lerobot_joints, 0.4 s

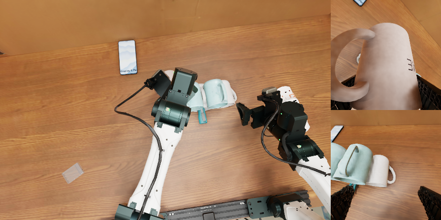R joints 4 75 41 -5 -9 0, 371 -204 161, 75 19 -64, 17 -98 -9, 96. L joints -26 109 100 -52 -6 -61, 435 57 213, 48 -12 -87, 50 -78 38, 80. Camera 225 124 957, 20 -3 -98, -15 -99 0
{"right_j1.pos": 3.6, "right_j2.pos": 75.4, "right_j3.pos": 40.5, "right_j4.pos": -5.1, "right_j5.pos": -8.6, "right_j6.pos": -0.3, "right_grip.pos": 99, "left_j1.pos": -25.8, "left_j2.pos": 109.2, "left_j3.pos": 100.2, "left_j4.pos": -52.0, "left_j5.pos": -5.6, "left_j6.pos": -60.7, "left_grip.pos": 82}

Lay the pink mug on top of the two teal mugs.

{"right_j1.pos": -4.6, "right_j2.pos": 81.7, "right_j3.pos": 44.5, "right_j4.pos": -0.1, "right_j5.pos": -21.0, "right_j6.pos": -11.8, "right_grip.pos": 100, "left_j1.pos": -36.2, "left_j2.pos": 109.7, "left_j3.pos": 104.0, "left_j4.pos": -48.5, "left_j5.pos": -21.1, "left_j6.pos": -47.3, "left_grip.pos": 39}
